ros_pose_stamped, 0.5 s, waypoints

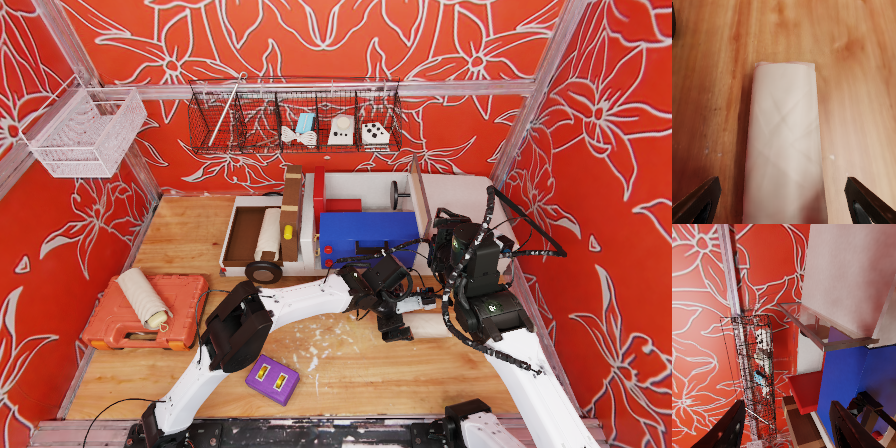R 334 -262 326, 96 1 -28, -28 -1 -96, 62. L 253 -222 53, -1 -62 -79, -100 -1 2, 87. Camera -127 -54 874, 65 1 -76, 0 -100 -1
right_pose: {position: {x: 0.3341, y: -0.2616, z: 0.3259}, orientation: {x: -0.569, y: 0.563, z: -0.423, w: 0.425}}
right_gripper: {position: 0.0615}
left_pose: {position: {x: 0.2530, y: -0.2218, z: 0.0533}, orientation: {x: 0.673, y: -0.664, z: 0.225, w: 0.237}}
left_gripper: {position: 0.0874}

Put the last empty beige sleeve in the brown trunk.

right_gripper: {position: 0.0624}
left_pose: {position: {x: 0.2575, y: -0.2256, z: 0.0155}, orientation: {x: 0.672, y: -0.666, z: 0.228, w: 0.228}}
left_gripper: {position: 0.0872}
